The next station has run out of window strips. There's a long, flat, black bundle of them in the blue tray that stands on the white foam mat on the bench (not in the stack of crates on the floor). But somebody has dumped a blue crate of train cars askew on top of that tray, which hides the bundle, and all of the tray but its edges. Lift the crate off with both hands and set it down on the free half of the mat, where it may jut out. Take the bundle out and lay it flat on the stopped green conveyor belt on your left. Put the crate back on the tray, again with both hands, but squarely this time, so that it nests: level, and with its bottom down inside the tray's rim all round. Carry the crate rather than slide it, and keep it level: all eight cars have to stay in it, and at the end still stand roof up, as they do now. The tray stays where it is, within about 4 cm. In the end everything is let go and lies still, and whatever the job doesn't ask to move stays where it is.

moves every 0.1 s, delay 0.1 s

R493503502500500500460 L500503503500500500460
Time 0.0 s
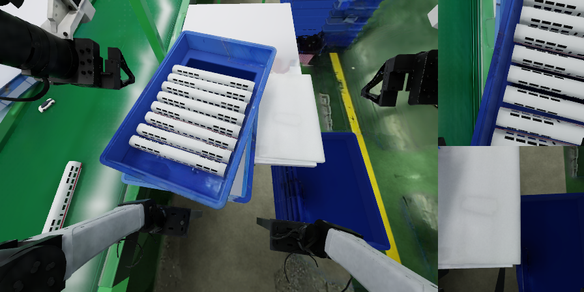C568 R576563298507587549600498490095 L440562315505587549599502487095

R486506504500500500460 L500505507500500500460
R474511507500502501469 L500511513500501500469
R467512509500505502489 L500514518499502499488
R464512510501509502494 L500518522499504498494
R466511511502512503500 L500518525499506498500
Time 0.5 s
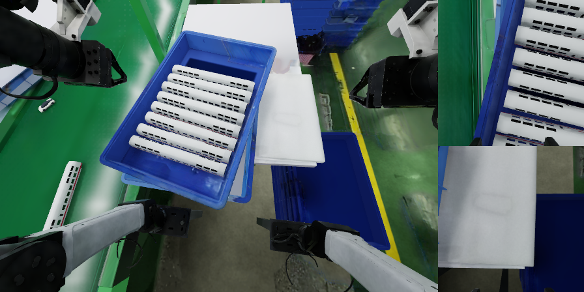C568 R563568302504588547600499495045 L440567319505588548599502486044

R468513511502515503500 L503519525500508497500
R469513512502516503500 L502518526500508497500
R469514513502516503500 L502518525500509496500
R469517514501516503500 L502518525500509496500
R470518514501516503500 L503519524500509496500
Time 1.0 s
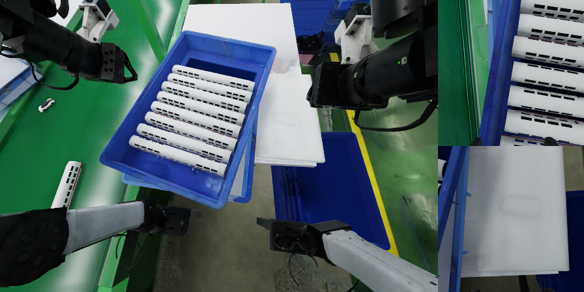C568 R548573305505588548599502487045 L440574327511589545598499479044

R469518514501516503500 L503520524500509496500
R469518514502516503500 L503520524500509496500
R469519514502515503500 L503521523500509495500
R470520514502514502500 L503521522500509496500
R472520513501513502500 L503520519500507496500
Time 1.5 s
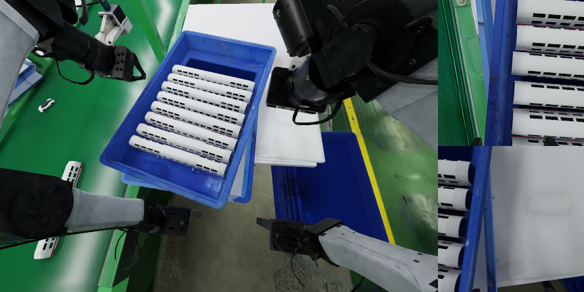C568 R531582310507588546597506475045 L440583337518589542595495470044

R482515510502511501500 L503514514500506497500
R486512508502509501500 L503512511500504497500
R489509507503507500500 L502510509500503498500
R488511506501505499500 L502510508500502498500
R490513505500504498500 L502510506
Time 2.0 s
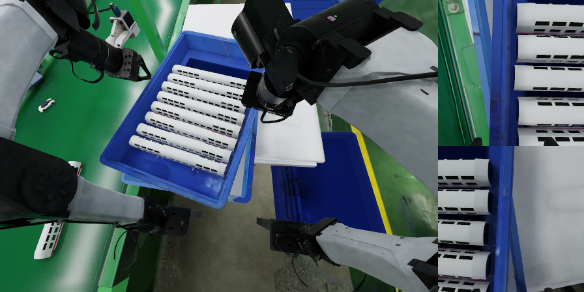C568 R522587313507588547595509469045 L440588342520589542594494467044

R495510504500504498500 L502509503500502498500
R497507503501504498500 L503508503500502498500
R498506503501503498500 L503508503499502498500
R497508502501503498500 L503507503
R497510502500502498500 L503508503499502497500
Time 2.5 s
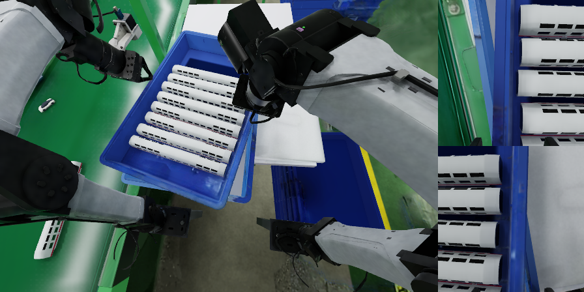C568 R519589315507588547594509468045 L440590343520589542594494467044

R497510502500502497500 L503508502
R498510502500502497500 L503508502
R500508501500503497500 L503507501
R502505500500503498500 L503505500
R504504499500503497500 L503504499
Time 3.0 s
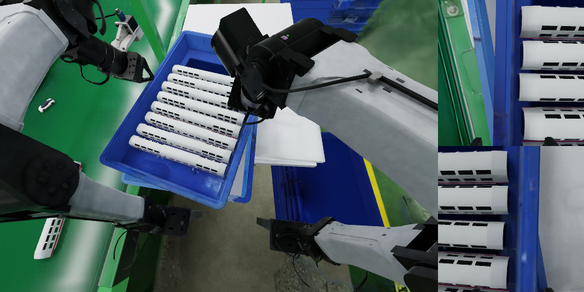C568 R517591316507588547594509468045 L440591344521588542594494466044

R504504499500502497500 L503504499
R504504499500502497500 L503504499
R504504499499502497500 L502504499
R504503499 L501503499
R503502499
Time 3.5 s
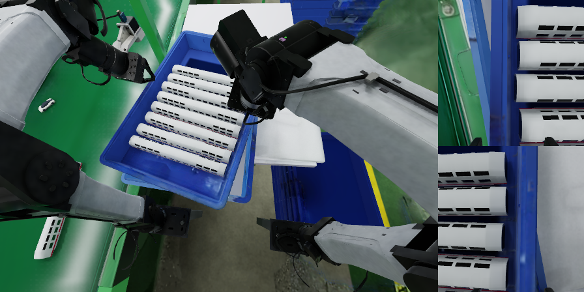C568 R518592316509588547594508466045 L441592344523588541593492465044

R502501498
R501500498
hold
hold
hold
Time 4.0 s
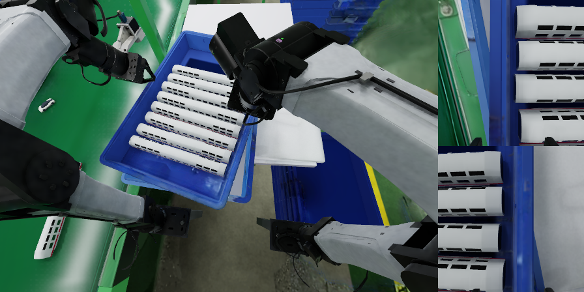C568 R518592315511588547594507466045 L441592344524588541593492465044

hold
hold
R500505501 L500506499
R500512501 L499512499
R500518501 L499517500
R500519501 L499514502
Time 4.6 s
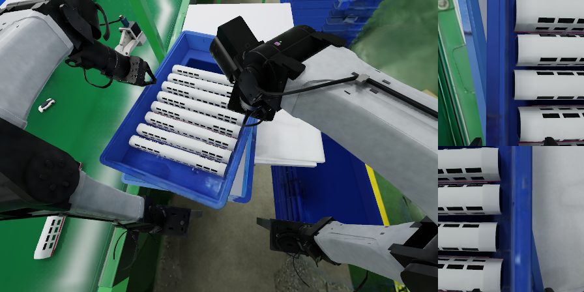C568 R518595315511588545594506465045 L441595343524589539593490465044

R499515503 L499509505504500501500
R498511504503500502500 L499506506504500501500
R498508504503500502500 L499501507505500501500
R499506503502500502500 L499500507505500501500
R499505503 L499501506504500501500
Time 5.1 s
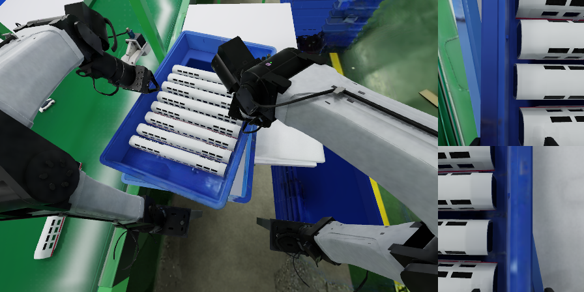C568 R519601315512589545594505465045 L441601343524589538593490465044

R499507502 L499502505504500501500
R500508502 L499502504504500501500
R500506502 L499500504503500501500
R499503502 L499497504504500501500
R499501502 L499494505504500501500
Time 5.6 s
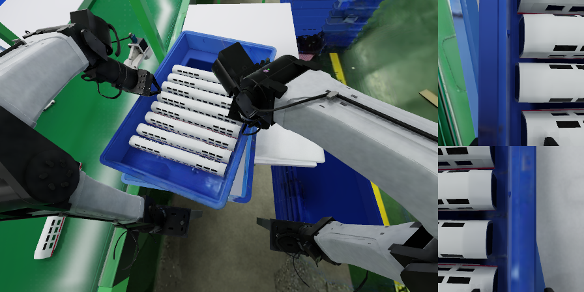C568 R518603315511588545594506465045 L441604343524589538593490465044

L499494505504500501500
L499494504503500501500
L499494504503500501500
L499494503503500501500
L499495503
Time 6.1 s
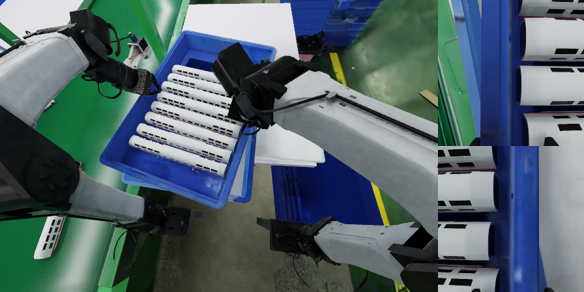C568 R518603315511588546594506466045 L440604343524589539593490465044

L500495502
L500496501
L500496500
L500496499
L500497499
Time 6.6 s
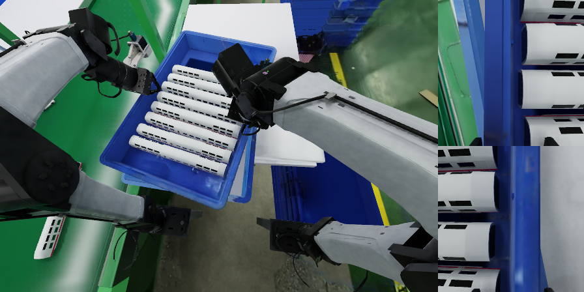C568 R518603316511588546594507466045 L440603344524588541593491465044

hold
hold
hold
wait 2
R500499499501500500460 L500501500499500500460
R501499499501500500460 L500501500499500500460
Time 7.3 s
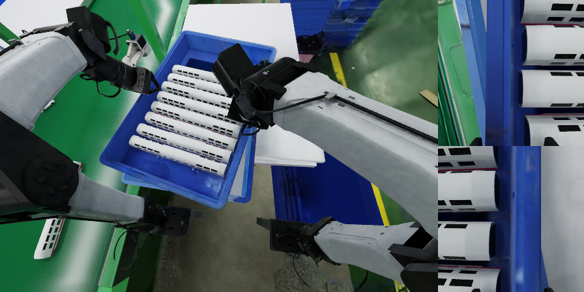C568 R518604315511588546594507466024 L440602344523588541593492465022

R501499500501500500477 L500501500499500500478
R499498502 L502501499
R499498501 L502501499
R499497501
R499498501
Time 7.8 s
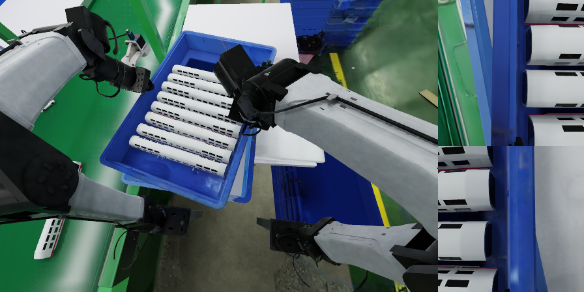C568 R518604315511588546593508464003 L439602344522588541594492466003

R500498501
R500498501
R500498501
R500498501
R500498501
R500498501
R500498501
R500498501
R500498501
R500498501
R500498501
R500498501
R500493501 L500494500
R500488500 L500488500
R500475500 L500475500
R500463500 L500464500
R508457501 L509454501504500501498
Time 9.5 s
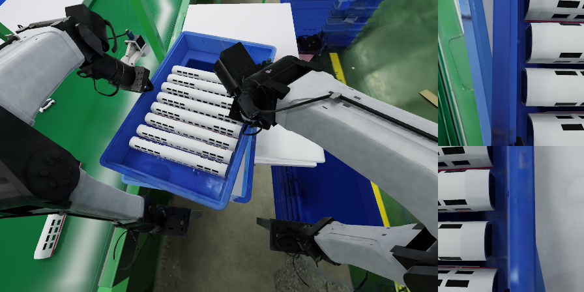C568 R519600314511589545594505465003 L440601342523591535594488468003

R516456503502499501498 L516449503507500502498
R529466504502498501498 L528459500508498502498
R539474503501496501498 L536467496507497502498
R542483504501494502498 L539473493508495503498
R540488506502493503498 L536476491509493504498
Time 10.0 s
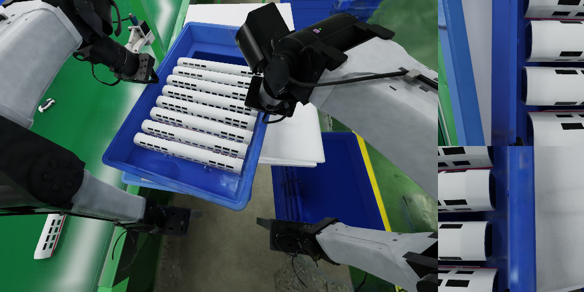C568 R532590315512589544595503468003 L452593341525591534594486470003

R523493506503494503498 L520478495510494504498
R521495510504494504498 L518480497511494504498
R524495514505493504498 L521479499512493504498
R533494515505492504498 L530479498513492504498
R537491514505492503498 L536477499514493504498
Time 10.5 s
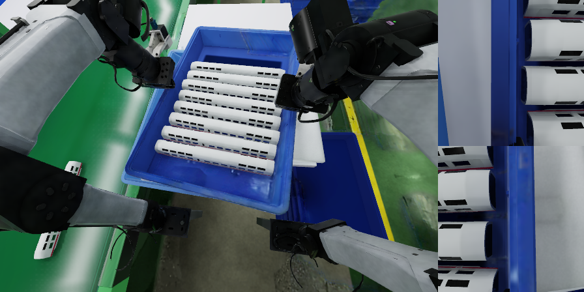C568 R544591315508590542596504474003 L463593335521592532596486476003

R537490516506492503498 L536476500515493504498
R535490517507492503498 L533476501515493504498
R533491516507493504498 L533477503515494504498
R533491515507494504498 L533477505515495504498
R533491513507495504498 L534477508516496504498
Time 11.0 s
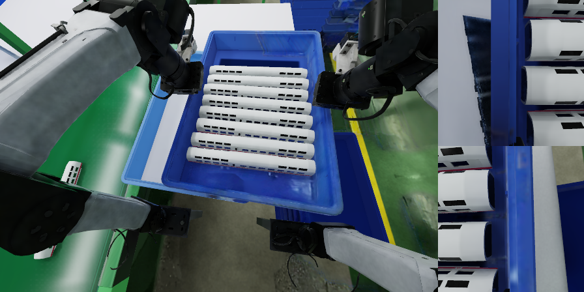C568 R563591315505591541598503480003 L480593329519593532598486484003

R533491513508497504498 L535477512516498505498
R535492513508498504498 L537477516516499505498
R536492514507499504498 L538479518515500504498
R535492515507498504498 L538480517515499504498
R535491515507497503498 L538480516515498504498
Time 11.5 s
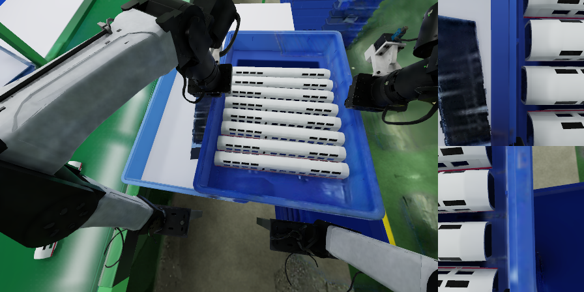C568 R582592313504591541598504482003 L499593326517593532598487485003

R536489514507498503498 L539478515515499504498
R537487513508498503498 L539478515516499503498
R537487513507498503498 L540478514515499503498
R537488511507498503498 L540479513515499503498
R537489511507498503498 L540480513514499503498
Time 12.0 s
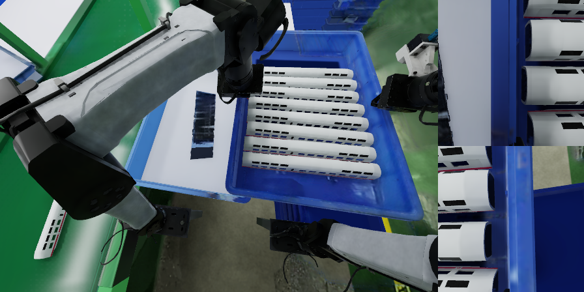C568 R599592313503591542598505482003 L516593326516593533598488485003

R537489510507498503498 L539481512514499503498
R535493510506498503498 L538485511514499503498
R535496510506498503498 L537488511514499502498
R526508510507498503498 L528500512515499503498
R519518510507498503498 L521510513515499503498
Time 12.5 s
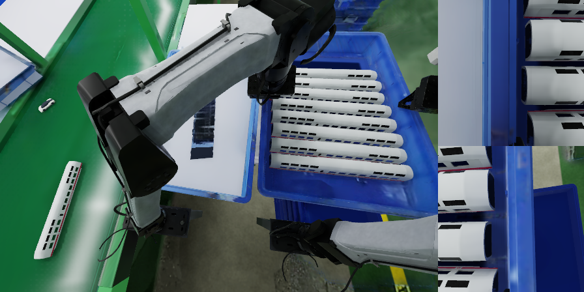C568 R616595311503591542598505482003 L533596324516593533598488486003

R508527512507499503498 L511518515515500503498
R503533514507499503498 L505525518515500503498
R500536516507499503498 L503528519515500502498
R500532516508499503498 L502524520516500502498
R500517517509499502498 L502509521517500501498
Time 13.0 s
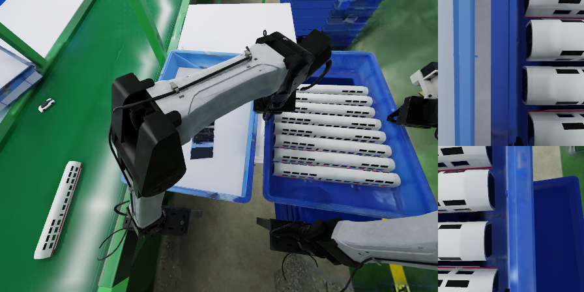C568 R618611310502592539598505482003 L535612322514594531599490486003

R499512517510499502498 L502503522517500501497
R500510517510499502498 L502501522517500501498
R499511517509499503498 L502501521517500501498
R499511516509499503498 L502500521516500501497
R498511514507500504498 L501500519515501501497
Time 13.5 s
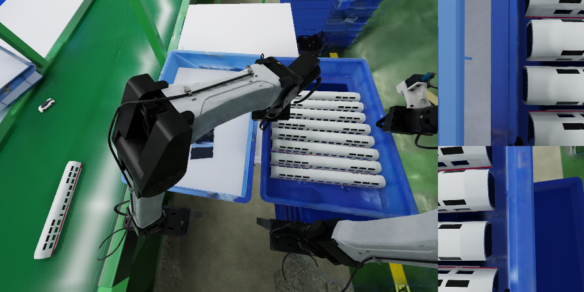C568 R619618311504590542599504483003 L535620323515593535598489486003

R497511512506500504498 L500500517513501502497
R497511510505500504498 L500500516512501502497
R496509508504500504498 L499497514511501502497
R496510507503500505498 L499499514510501502497
R496511507503500505498 L499501513510501502497
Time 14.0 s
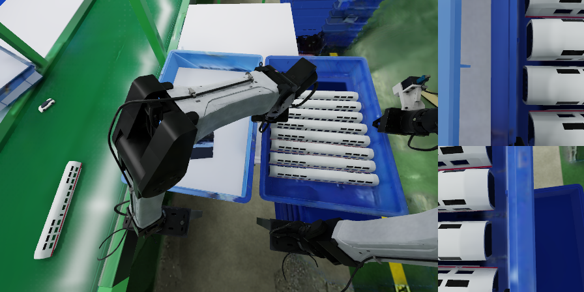C568 R619620313504589545599504484003 L535622324515591538599490486003

R496514506503500505498 L499503513510501503497
R496514506502500505498 L499503513510501503497
R496512506502500505498 L499503513509501502498
R496509506502500505498 L499503513509501502498
R495508506502500504498 L499503513509501502498
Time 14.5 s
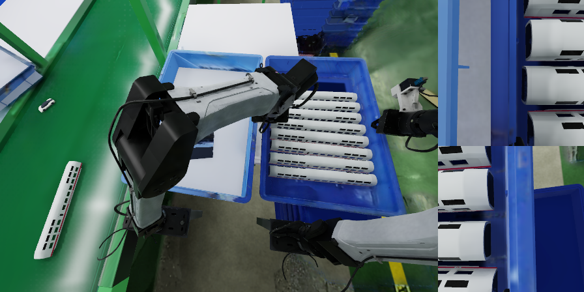C568 R619621313504589545599504484003 L535622325515591538598490486003

R495508506502500504498 L499503513509501502498
R495507506502500504498 L498503512509501502498
R495504505502500504497 L498502512508501502498
R495501504502500503497 L498503511507501503498
R495501504502500503497 L498503511507501503498
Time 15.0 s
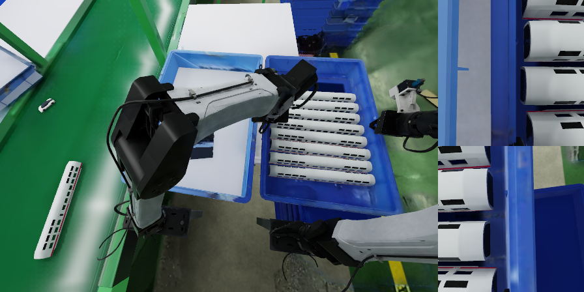C568 R619623313503589546599505484004 L536622325515591540598489486003

R495501504502500503497 L498503511507501503498
R495501504502500503497 L498502511507501503498
R496501504502500503497 L498503511507501503498
R496501504502500503497 L498503511507501503498
R496501503502500503497 L498503511507501503498
R496501503502500503497 L498503511507501503498
R496501503502500503497 L498503511507501503498
R496501503502500503497 L498503511507501503498
R496501503501500503497 L498503511507501503498
R496501503501500503497 L498503511507501503498
R496500503 L498503511507501503498
R497500502501500503540 L499501507507501503532
R499499501501500503540 L499499502507501503532
R501492497500501502528 L499491501505500502520
R508486487496504501500 L498483500
R510474484495504501500 L497469502501497500500
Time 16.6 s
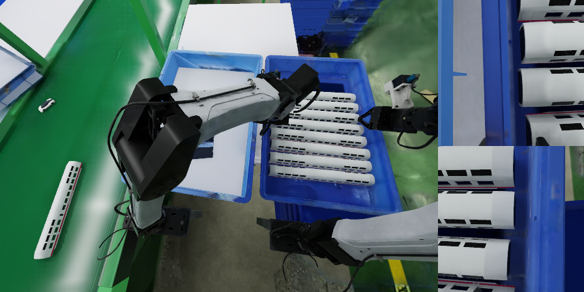C568 R615622318498586551599508490044 L536622325514589544598493482033

R511462483495504501500 L497455503501497499500
R510460481494504501500 L494446503502497499500
R508463477493505501500 L486447501501496500500
R506475475493505501500 L470454499500496501500
R505485474493506501500 L460457499500495501500
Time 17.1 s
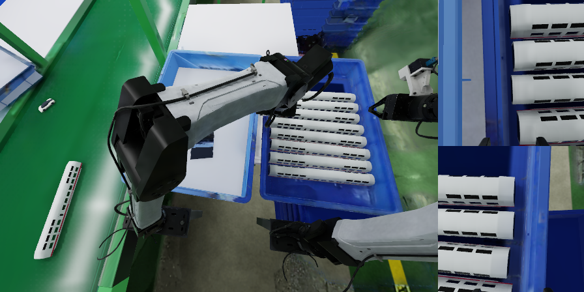C568 R617610320497585552599508493044 L537610325514589544598494481033

R506491474493506501500 L452464499501494501500
R508492476493507501500 L447474500500493501500
R509492477494507500500 L446486499499493502500
R510491479495507500500 L448490499500494502500
R509491482495506499500 L449491500500494502500
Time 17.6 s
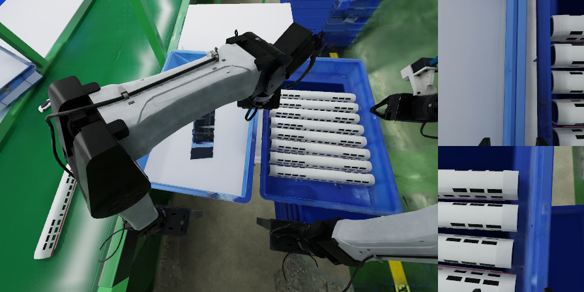C568 R617610318496586551599510492044 L521603326510589545599496486033

R505494487495504499500 L451489500501495500500
R502499492496502499500 L453487502502494499500
R500504494497502500500 L454487502502495499500
R500504497 L456489502502495499500
R500503498 L457491501502495499500
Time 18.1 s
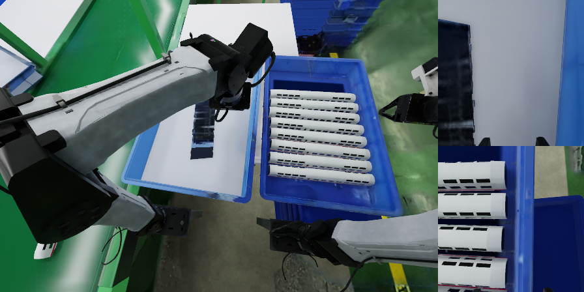C568 R619607314499588548599507488044 L500602326503589545600501493033

R499503499 L457496500502495499500
R499502500 L458499500502495498500
R499502500 L461506501502496498500
R499502500 L467510501502497497500
L479506502503498497500
